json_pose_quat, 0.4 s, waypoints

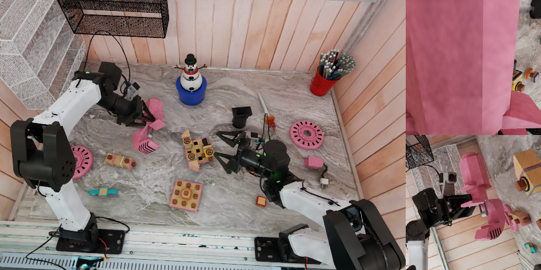R 276 -78 164, 50 85 -15, -34 3 -94, 85. L 367 159 143, 4 -65 -76, 9 -75 65, 31. Camera -91 -30 853, 50 1 -86, 4 -100 2
{"right": {"position": [0.276, -0.078, 0.164], "rotation": [0.647, -0.694, 0.309, -0.070], "gripper": 0.085}, "left": {"position": [0.367, 0.159, 0.143], "rotation": [0.349, 0.936, 0.048, 0.005], "gripper": 0.031}}

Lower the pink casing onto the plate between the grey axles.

{"right": {"position": [0.279, -0.077, 0.182], "rotation": [0.668, -0.678, 0.292, -0.087], "gripper": 0.086}, "left": {"position": [0.331, 0.104, 0.176], "rotation": [0.488, 0.870, 0.073, -0.010], "gripper": 0.018}}
